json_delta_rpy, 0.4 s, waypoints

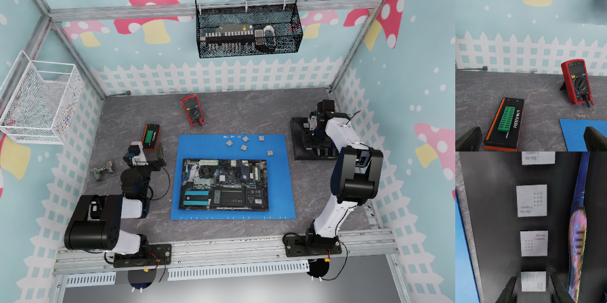R 386 -363 60, 19 -1 -98, -8 -100 0, 31. L 368 284 138, 100 -7 -5, -7 -99 8, 94. Camera -95 10 948, 47 -3 -88, -6 -100 0

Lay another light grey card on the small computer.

{"right": {"position": {"x": -2.3, "y": 99.8, "z": 13.8}, "rotation": {"roll": 0.1, "pitch": -3.2, "yaw": 3.1}, "grip": 0.43}, "left": {"position": {"x": 0.0, "y": 0.0, "z": 0.2}}}
